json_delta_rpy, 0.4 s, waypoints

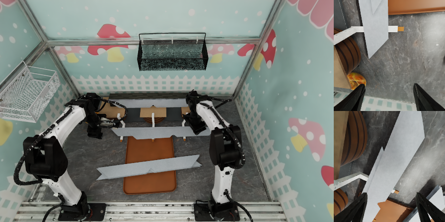R 397 -225 106, 10 -2 -100, -87 -48 -8, 77. L 366 274 127, 15 0 -99, -99 0 -15, 78. Camera -119 -75 894, 63 0 -78, 0 -100 0

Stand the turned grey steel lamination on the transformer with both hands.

{"right": {"position": {"x": 10.6, "y": -10.8, "z": 16.7}, "rotation": {"roll": -4.2, "pitch": -3.4, "yaw": 29.3}, "grip": 0.84}, "left": {"position": {"x": 7.4, "y": -57.7, "z": 0.9}, "rotation": {"roll": 0.2, "pitch": -1.4, "yaw": 2.9}}}
